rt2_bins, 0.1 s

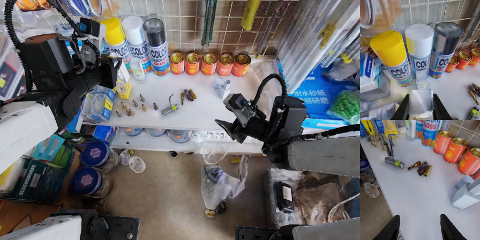R 342 -100 45, 57 70 -42, 81 -57 14, 55. L 420 219 187, 89 -22 -40, -26 -97 -4, 28. Camera 56 0 549, 46 6 -89, 7 -100 -3

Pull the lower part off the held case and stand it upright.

0 122 131 128 128 129 139 107 119 121 126 130 128 117 255
